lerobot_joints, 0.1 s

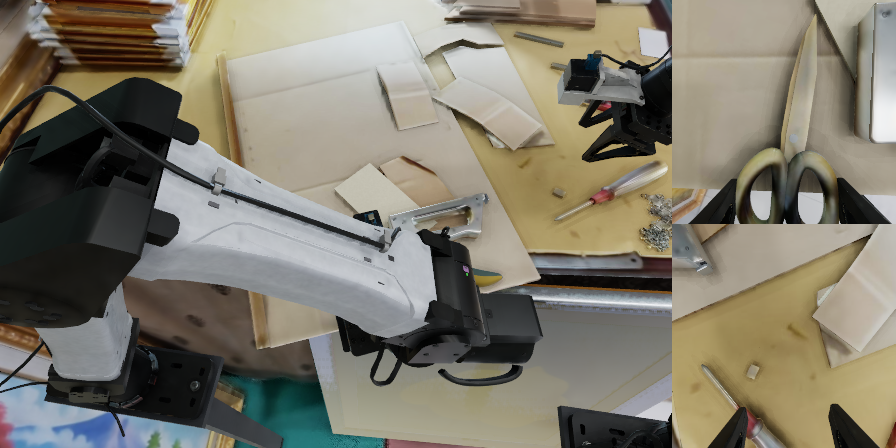R joints -2 113 86 -59 -24 -91, 390 -255 92, 9 41 -91, 100 -3 8, 59. L joints -81 113 72 -59 -27 -106, 128 17 36, 43 23 -87, 39 -92 -5, 69. Camera -72 1 562, 51 14 -85, 15 -99 -7
{"right_j1.pos": -1.9, "right_j2.pos": 112.8, "right_j3.pos": 86.4, "right_j4.pos": -59.0, "right_j5.pos": -23.9, "right_j6.pos": -90.5, "right_grip.pos": 62, "left_j1.pos": -80.7, "left_j2.pos": 113.3, "left_j3.pos": 72.1, "left_j4.pos": -58.6, "left_j5.pos": -27.3, "left_j6.pos": -105.6, "left_grip.pos": 73}

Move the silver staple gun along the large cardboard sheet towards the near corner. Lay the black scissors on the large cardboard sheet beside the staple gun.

{"right_j1.pos": -7.9, "right_j2.pos": 117.6, "right_j3.pos": 94.1, "right_j4.pos": -62.0, "right_j5.pos": -28.7, "right_j6.pos": -94.0, "right_grip.pos": 61, "left_j1.pos": -81.2, "left_j2.pos": 116.2, "left_j3.pos": 73.7, "left_j4.pos": -56.4, "left_j5.pos": -29.7, "left_j6.pos": -106.1, "left_grip.pos": 30}
